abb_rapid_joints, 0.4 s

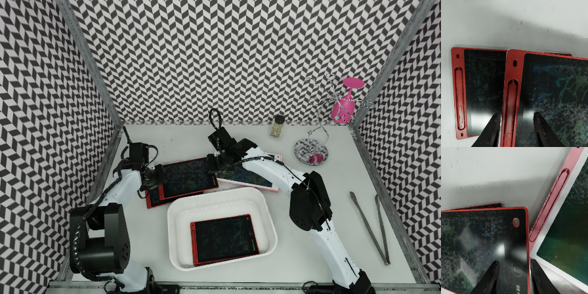R joints 43 139 127 -47 -4 34, 427 111 84, 32 41 -85, 23 -91 -35, 33. L joints 5 91 59 -31 9 -19, 373 305 83, 45 -14 -88, 29 -91 29, 34. Camera -120 75 882, 63 0 -77, 1 -100 0
T_ROB_R: MoveAbsJ [42.9,139.4,127.2,-46.5,-4.3,33.9], vmax, fine, tool0;
T_ROB_R: g_MoveTo 33.2;
T_ROB_L: MoveAbsJ [4.7,91.0,59.1,-30.9,8.9,-18.6], vmax, fine, tool0;
T_ROB_L: g_MoveTo 33.8;

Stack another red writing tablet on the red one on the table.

T_ROB_R: MoveAbsJ [48.8,145.0,128.3,-35.2,-5.1,36.9], vmax, fine, tool0;
T_ROB_L: MoveAbsJ [10.8,91.3,50.8,-19.2,16.0,-11.0], vmax, fine, tool0;
T_ROB_L: g_MoveTo 32.9;
